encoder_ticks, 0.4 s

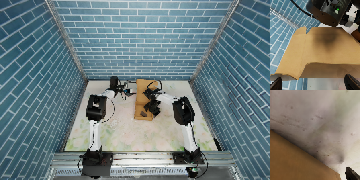R joints 31 128 98 -66 -7 75, 334 -85 20, -16 6 -99, -70 -71 7, 85. L joints -10 129 90 15 68 75, 501 58 165, 16 -97 -15, -65 1 -76, 92. Camera -121 66 888, 64 -1 -77, -1 -100 1
2399,3499,3162,1298,1968,2899,85,1936,3512,3071,2222,2826,2904,92

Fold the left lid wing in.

2402,3509,3162,1290,1977,2897,86,1931,3508,3064,2233,2806,2895,92
